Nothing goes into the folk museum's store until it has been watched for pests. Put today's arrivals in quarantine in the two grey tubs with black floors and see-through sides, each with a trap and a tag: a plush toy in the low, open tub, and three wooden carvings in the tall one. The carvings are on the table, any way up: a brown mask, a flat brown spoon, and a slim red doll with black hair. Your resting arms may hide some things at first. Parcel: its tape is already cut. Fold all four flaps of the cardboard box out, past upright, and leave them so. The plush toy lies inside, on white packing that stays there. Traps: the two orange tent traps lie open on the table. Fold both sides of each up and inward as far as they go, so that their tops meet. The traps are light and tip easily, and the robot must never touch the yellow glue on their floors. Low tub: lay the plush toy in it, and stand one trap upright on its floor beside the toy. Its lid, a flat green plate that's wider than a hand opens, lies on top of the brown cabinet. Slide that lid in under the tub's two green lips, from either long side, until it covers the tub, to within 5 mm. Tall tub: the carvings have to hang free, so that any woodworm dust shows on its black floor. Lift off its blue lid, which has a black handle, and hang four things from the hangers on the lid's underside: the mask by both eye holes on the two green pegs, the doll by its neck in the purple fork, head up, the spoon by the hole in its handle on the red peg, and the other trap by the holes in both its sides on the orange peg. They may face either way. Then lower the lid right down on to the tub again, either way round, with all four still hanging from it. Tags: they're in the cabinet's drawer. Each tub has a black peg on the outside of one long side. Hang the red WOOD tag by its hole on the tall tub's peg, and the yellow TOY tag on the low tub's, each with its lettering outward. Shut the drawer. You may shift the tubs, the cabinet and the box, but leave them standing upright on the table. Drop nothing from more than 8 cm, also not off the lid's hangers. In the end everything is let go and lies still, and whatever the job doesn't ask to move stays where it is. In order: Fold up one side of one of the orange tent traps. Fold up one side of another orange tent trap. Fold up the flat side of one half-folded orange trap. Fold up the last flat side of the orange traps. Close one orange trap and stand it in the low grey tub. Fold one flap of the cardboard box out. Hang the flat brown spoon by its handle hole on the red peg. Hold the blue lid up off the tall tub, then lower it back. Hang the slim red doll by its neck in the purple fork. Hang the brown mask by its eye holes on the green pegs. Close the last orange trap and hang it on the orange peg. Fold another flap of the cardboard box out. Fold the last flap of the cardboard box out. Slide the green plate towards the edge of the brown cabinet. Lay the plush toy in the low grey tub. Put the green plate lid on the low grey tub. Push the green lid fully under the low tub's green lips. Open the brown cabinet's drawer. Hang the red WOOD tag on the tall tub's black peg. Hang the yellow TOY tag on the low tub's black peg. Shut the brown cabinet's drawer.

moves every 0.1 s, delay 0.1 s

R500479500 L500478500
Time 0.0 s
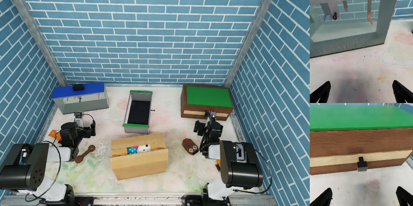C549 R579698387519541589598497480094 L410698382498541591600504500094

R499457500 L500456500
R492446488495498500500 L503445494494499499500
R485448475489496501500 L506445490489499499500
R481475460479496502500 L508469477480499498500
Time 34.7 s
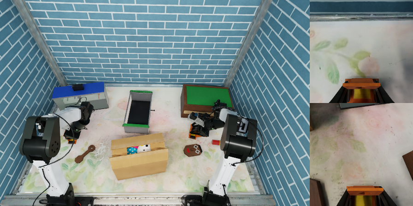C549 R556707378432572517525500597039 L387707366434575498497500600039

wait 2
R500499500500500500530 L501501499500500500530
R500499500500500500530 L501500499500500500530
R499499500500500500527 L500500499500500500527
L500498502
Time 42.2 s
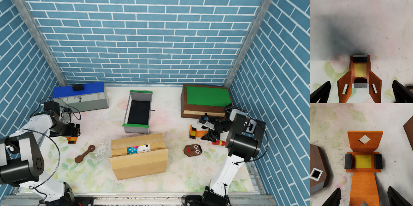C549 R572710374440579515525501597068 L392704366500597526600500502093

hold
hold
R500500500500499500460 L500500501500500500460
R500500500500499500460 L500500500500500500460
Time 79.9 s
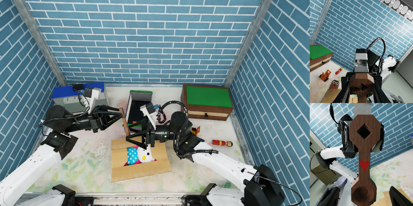C549 R478635330400496493493553584073 L476618340597485517507447416034

R500500500500500500460
R500500500500500500460
R500500500500500500466
R500500500500500500468
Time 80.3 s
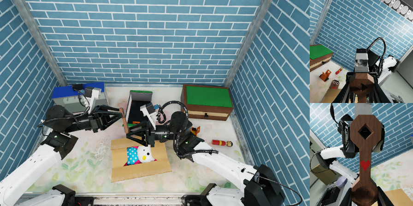C549 R478635330400496493492553584033 L476618341597485517507447416033

R500500500500500500468
R500500500500500500468
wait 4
L500500500500500500517
L500500500500500500517
L492501499500499500516
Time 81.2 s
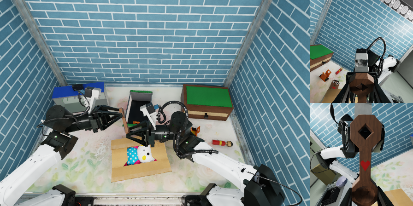C549 R478635330400496493492553584033 L476619341597485517507447416048

L483502499
L485501497
L484497493
L486495490503502500500
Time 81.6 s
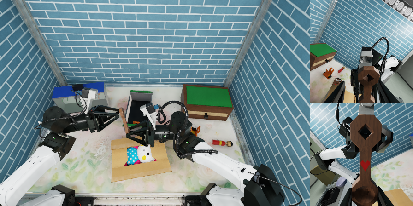C549 R478635330400497494493554584033 L472621342597487520510444418049

L486496489503503500500
L487496489504503500500
L490497489503503500500
L491497490503503500500
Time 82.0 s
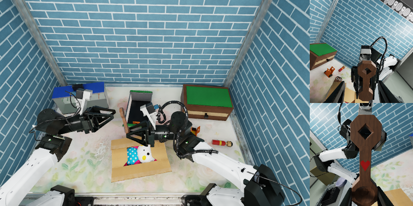C549 R478635330400497494493553584033 L467621341597486520509445417049

L491496490503503500500
L491496491503502500500
L492496492503502500500
L495496492503502500500
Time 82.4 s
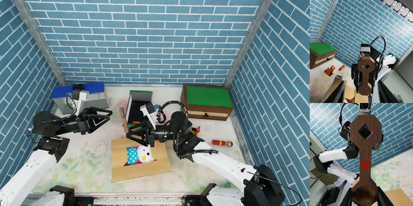C549 R478635330400497494493553584033 L465621340597486520509445417049

L498496493503502500500
L499496494
L499496494
L499496495
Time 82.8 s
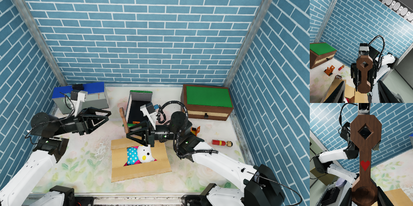C549 R478635330400497494493553584033 L464621340597486519508445417049

L499497495
L500497496
L500498498
hold
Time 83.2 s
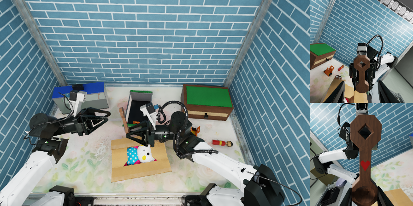C549 R478635330400497494493553584033 L464620338597486518508447416049

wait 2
L495506514500494501500
L490512528500488501500
L488516537500484502500
L486521544499480502500
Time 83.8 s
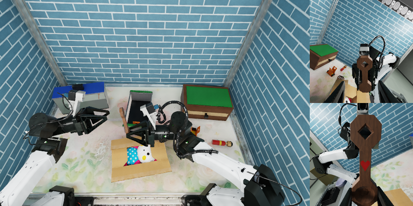C549 R478635330400497494493553584033 L462622342596486524513448416049

L483524546498479503500
L482524543499479504500
L481525544498478505535
L480526544498478506535
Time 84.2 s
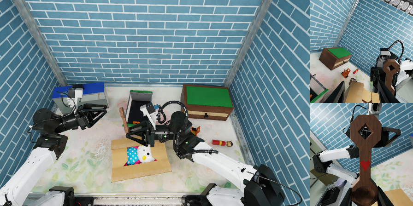C549 R478635330400497494493553584033 L457627354591489540530448420066

L480525541498480506518
L478525542498479507500
L477524542499479508500
L478520537500481508500
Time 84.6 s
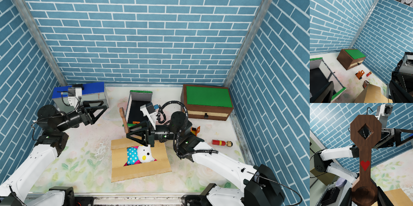C549 R478635330400497494493553584033 L452635365582496557546448429084

L476519538500480509500
L474516538500480510500
L476512534501482510500
L473511535501481511500
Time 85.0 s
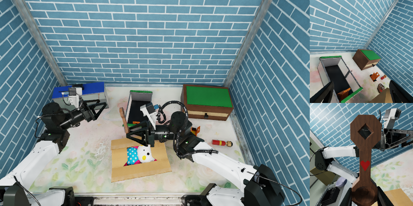C549 R478635330400497494493553584033 L445643375571504570562449440084

L471511536500480512500
L474509533500482511500
L471510533500482512500
L468511533500481513500
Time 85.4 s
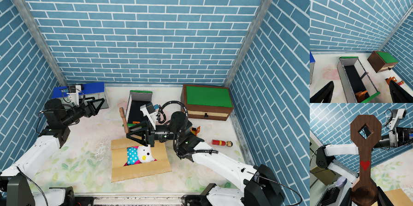C549 R478635330400497494493553584033 L439647383560511579574454451084

L471508530500483512500
L469507530500483512500
L466506531500482514500
L469503527501484512500
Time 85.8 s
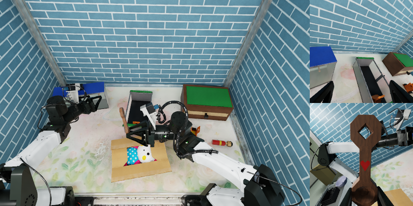C549 R478635330400496494493553584033 L430653392543520588586462466084

L467504528500483513500
L465504529500482514500
L469501526500484513500
L465502527500483513500
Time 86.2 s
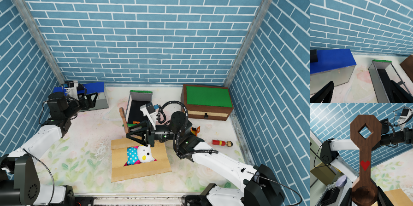C549 R478635330400496494493553584033 L422656398529525592593469479084

L463503527499482514500
L467501525499484513500
L466503525499484513500
L467502523499484513500
